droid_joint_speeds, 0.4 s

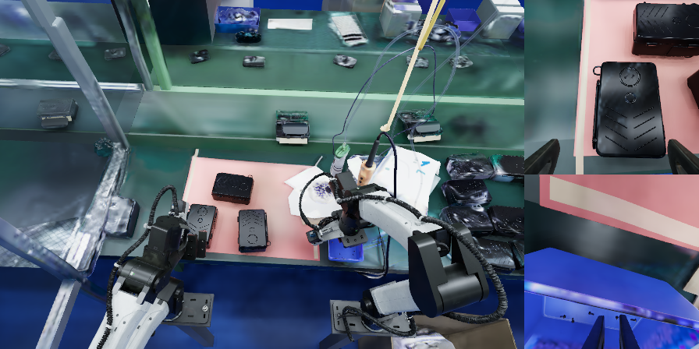R joints 19 81 43 -50 4 -87, 207 -202 28, 5 -7 -100, 96 28 3, 13. L joints -16 14 19 -49 -9 -9, 175 237 88, 72 -4 -69, -6 -100 -1, 94. Camera -164 23 891, 56 2 -83, 5 -100 1

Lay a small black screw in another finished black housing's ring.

[0.00, 0.00, 0.00, 0.00, 0.00, 0.00, 0.87, -0.05, 0.02, -0.02, 0.04, -0.03, -0.04, 0.00]
